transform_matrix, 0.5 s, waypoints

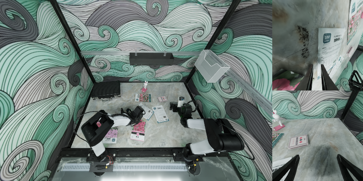R 386 -314 80, 91 -4 -41, -4 -100 1, 90. L 292 22 18, 47 -34 -81, 65 -49 58, 18. Camera -55 60 795, 64 0 -77, 0 -100 0
right matrix: 0.415 -0.045 0.909 0.386 -0.011 -0.999 -0.044 -0.314 0.910 0.008 -0.415 0.080; gripper: 0.090
left matrix: 0.598 0.651 0.468 0.292 0.801 -0.490 -0.344 0.022 0.005 0.580 -0.814 0.018; gripper: 0.018

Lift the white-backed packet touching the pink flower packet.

right matrix: 0.414 -0.045 0.909 0.386 -0.011 -0.999 -0.045 -0.314 0.910 0.008 -0.414 0.081
left matrix: 0.598 0.653 0.465 0.296 0.801 -0.490 -0.343 0.019 0.004 0.578 -0.816 0.015
